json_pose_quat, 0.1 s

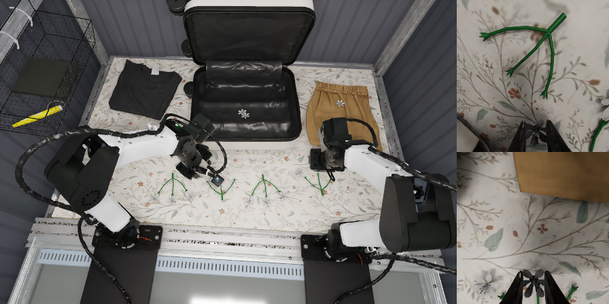R 269 -278 36, 33 0 -95, 0 -100 0, 22. L 214 104 39, 2 -23 -97, -79 60 -16, 21. Camera -144 1 862, 47 2 -88, 6 -100 0
{"right": {"position": [0.269, -0.278, 0.036], "rotation": [0.002, 0.986, 0.002, 0.165], "gripper": 0.022}, "left": {"position": [0.214, 0.104, 0.039], "rotation": [0.041, 0.435, -0.893, 0.108], "gripper": 0.021}}

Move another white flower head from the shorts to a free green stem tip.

{"right": {"position": [0.273, -0.280, 0.032], "rotation": [0.002, 0.986, 0.002, 0.169], "gripper": 0.019}, "left": {"position": [0.212, 0.099, 0.035], "rotation": [0.041, 0.431, -0.894, 0.113], "gripper": 0.018}}
